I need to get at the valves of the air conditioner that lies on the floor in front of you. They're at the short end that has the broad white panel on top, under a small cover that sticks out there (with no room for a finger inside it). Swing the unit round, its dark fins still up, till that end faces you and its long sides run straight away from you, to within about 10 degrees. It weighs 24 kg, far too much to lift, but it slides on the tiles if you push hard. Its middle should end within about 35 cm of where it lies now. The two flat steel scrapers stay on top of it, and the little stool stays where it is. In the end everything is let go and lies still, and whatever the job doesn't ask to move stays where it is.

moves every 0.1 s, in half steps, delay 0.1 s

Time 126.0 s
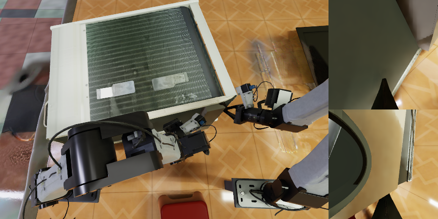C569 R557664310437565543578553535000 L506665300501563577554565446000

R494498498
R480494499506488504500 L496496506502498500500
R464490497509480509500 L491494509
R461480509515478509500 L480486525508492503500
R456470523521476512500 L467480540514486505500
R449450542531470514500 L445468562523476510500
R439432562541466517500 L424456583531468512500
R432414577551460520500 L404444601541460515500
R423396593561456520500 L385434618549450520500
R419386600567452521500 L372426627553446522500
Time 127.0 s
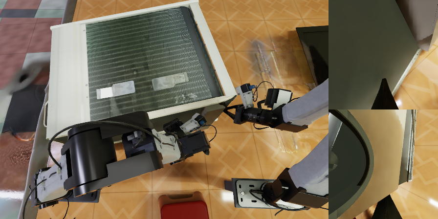C569 R557664310437565543577553535000 L506665301501563577554565446000

R414374608572450523500 L362420634558442524500
R412370608574448523500 L356416636560440524500
R412366606578446524500 L352412636560438526500
R410364604578442524500 L348412637560438528500
R500500500500500500500 L500500500500500500500
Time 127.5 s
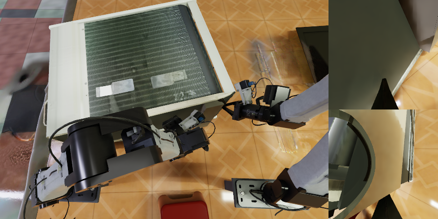C569 R555663314436563544577553535000 L505664303499562579556565449000

L500500500500500500500
R500500496 L498500502
hold
L498498504
R498500496 L496498502
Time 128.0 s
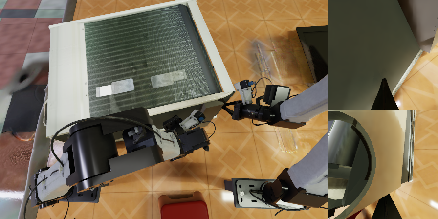C569 R555663314436563544577553535000 L506664304499561579557566450000

R496500496 L494498502
R496500496 L494498502
R496500496 L494498502
R490500497506488504500 L491496507
R482502499508478507500 L487496511504494502500
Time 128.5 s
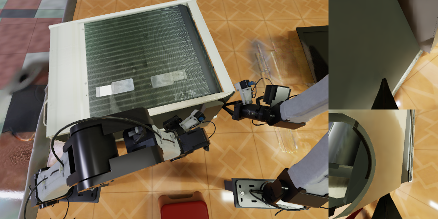C569 R556663314437563545577552536000 L506665304499561579557565450000

R477490512513474509500 L476488524508490505500
R470476526519476509500 L465482536514484505500
R459454545531474512500 L448472556522476508500
R449434562541470515500 L428460575529468512500
R438414578551464518500 L411450590537462515500
